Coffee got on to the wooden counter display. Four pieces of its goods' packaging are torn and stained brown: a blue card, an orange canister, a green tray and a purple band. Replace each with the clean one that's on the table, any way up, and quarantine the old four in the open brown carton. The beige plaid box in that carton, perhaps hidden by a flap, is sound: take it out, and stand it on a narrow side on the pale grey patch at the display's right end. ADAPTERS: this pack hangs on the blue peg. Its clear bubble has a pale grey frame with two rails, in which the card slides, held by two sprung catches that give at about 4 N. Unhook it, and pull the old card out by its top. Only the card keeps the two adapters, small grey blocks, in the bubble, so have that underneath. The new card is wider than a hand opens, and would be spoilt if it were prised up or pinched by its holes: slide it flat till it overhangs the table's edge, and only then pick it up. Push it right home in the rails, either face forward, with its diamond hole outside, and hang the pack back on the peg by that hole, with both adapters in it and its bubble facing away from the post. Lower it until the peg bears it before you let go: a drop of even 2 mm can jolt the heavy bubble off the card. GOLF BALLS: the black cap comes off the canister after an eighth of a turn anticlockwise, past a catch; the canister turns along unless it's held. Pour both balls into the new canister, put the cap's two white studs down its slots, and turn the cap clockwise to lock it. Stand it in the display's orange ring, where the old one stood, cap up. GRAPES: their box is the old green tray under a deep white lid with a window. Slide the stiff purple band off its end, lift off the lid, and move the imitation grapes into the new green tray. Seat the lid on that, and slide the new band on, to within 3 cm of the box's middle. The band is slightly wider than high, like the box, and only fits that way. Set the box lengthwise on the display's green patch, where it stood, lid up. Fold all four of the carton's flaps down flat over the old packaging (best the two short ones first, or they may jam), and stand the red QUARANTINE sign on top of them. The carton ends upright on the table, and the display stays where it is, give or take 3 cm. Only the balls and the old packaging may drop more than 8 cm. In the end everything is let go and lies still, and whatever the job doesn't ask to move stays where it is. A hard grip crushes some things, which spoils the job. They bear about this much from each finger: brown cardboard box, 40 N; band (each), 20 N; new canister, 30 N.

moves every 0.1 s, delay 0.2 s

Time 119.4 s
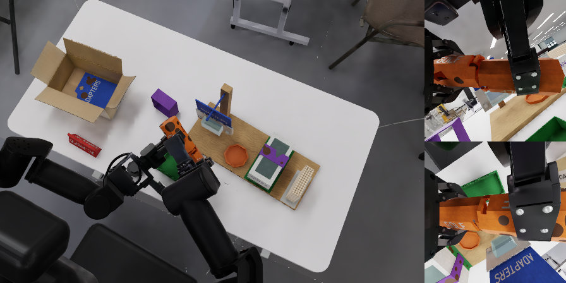C573 R486810324506591540585475545056e505748232 L472788346574493567469585543056e362761313

L486486518
L480486523496497497490
L480488521491494495490
L482493515487493494490
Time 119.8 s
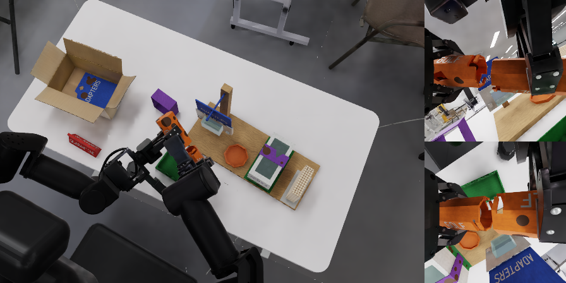C573 R486810324506591540585474546056e506748232 L468785350574494567469586541056e358759316

L482498512484492494490
R496500501507502504490 L482499510484492494490
R493501503513504508490 L483499511484492494490
R491505497513505509490e500507464 L483499512484491493490e488507489
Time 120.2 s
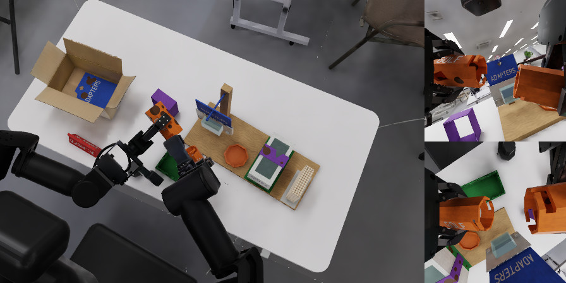C573 R486810324505590543585474545056e506749230 L461784356566503575473594520056e352759317

R490506496513505509490e499505464 L483498511484491493490e489508487
R493504498514504508490 L481501510483491494490
R491505497514504509490 L482499511484491494490
R491505496513504509490 L483498512485491493490
